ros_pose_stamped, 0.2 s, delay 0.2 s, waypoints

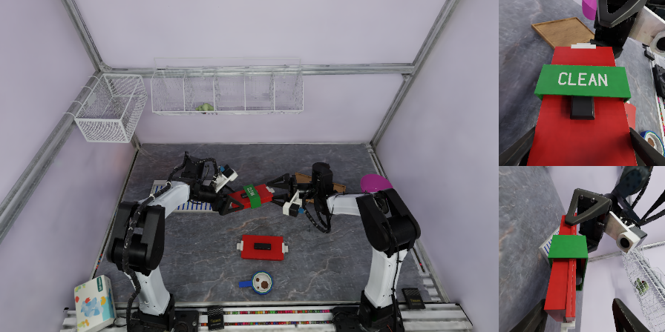R 375 -29 151, 5 99 -10, 33 8 94, 61. L 356 92 132, 8 -87 -48, -87 -30 40, 83. Camera -118 63 894, 64 -2 -77, -2 -100 1
right_pose: {position: {x: 0.3751, y: -0.0295, z: 0.1515}, orientation: {x: -0.141, y: -0.729, z: -0.664, w: 0.091}}
right_gripper: {position: 0.0611}
left_pose: {position: {x: 0.3557, y: 0.0918, z: 0.1325}, orientation: {x: 0.752, y: -0.416, z: 0.286, w: 0.423}}
left_gripper: {position: 0.0829}

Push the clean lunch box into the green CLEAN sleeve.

right_pose: {position: {x: 0.3725, y: -0.0554, z: 0.1395}, orientation: {x: -0.166, y: -0.732, z: -0.653, w: 0.104}}
right_gripper: {position: 0.0616}
left_pose: {position: {x: 0.3571, y: 0.0929, z: 0.1320}, orientation: {x: 0.754, y: -0.415, z: 0.292, w: 0.417}}
left_gripper: {position: 0.0414}
